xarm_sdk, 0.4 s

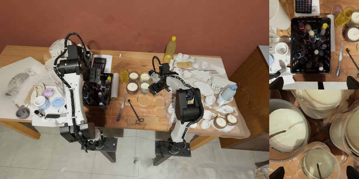R 380 -115 74, 28 24 -93, 66 -76 0, 93. L 276 265 314, 47 0 -88, 0 -100 0, 94. Camera -191 6 968, 52 2 -85, 6 -100 1
right.set_servo_cartesian([380.3, -114.7, 74.2, -179.9, -21.6, 40.9])
right.set_gripper_position(843)
left.set_servo_cartesian([275.7, 265.4, 313.9, -179.8, -27.8, 0.0])
left.set_gripper_position(849)

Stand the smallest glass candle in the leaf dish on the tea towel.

right.set_servo_cartesian([385.6, -115.2, 44.6, -179.9, -20.1, 39.2])
right.set_gripper_position(850)
left.set_servo_cartesian([275.6, 265.4, 314.0, -179.8, -27.9, -0.1])
left.set_gripper_position(850)
